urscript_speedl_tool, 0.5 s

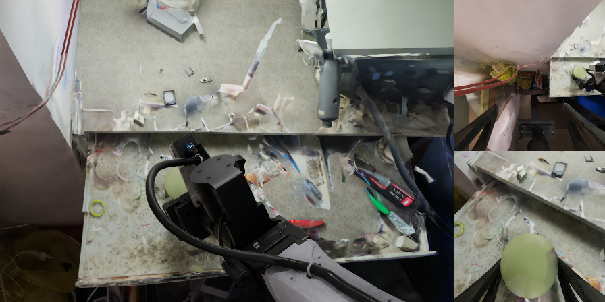R 7 693 189, -37 76 53, 83 2 55, 75. L -273 411 118, -2 88 48, 100 0 3, 92. Camera 718, 8 93 35, 100 -9 0

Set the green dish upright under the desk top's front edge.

speedl(in_tool([0.036, -0.005, -0.056, 0.41, -0.41, 1.14]), a=5) # right
rq_move(58) # right
speedl(in_tool([-0.021, 0.101, 0.042, -0.11, 0.30, -0.21]), a=5) # left
rq_move(0) # left
